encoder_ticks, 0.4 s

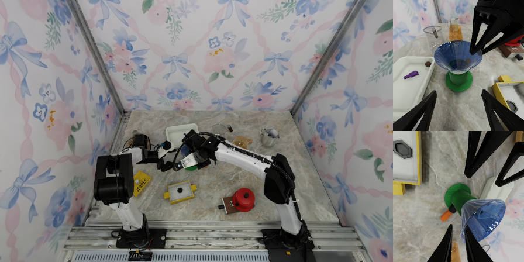R joints 54 122 108 -54 10 -67, 319 81 114, 34 19 -92, 81 44 39, 21. L joints 6 101 53 -22 64 70, 340 187 92, 22 -88 -41, -97 -24 -1, 79. Camera -120 83 879, 63 0 -78, 0 -100 1
2660,3437,3275,1437,2162,1285,21,2116,3200,2648,1801,2775,2841,79

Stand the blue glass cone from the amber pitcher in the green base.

2664,3416,3308,1397,2163,1289,22,2104,3168,2595,1912,2755,2744,80
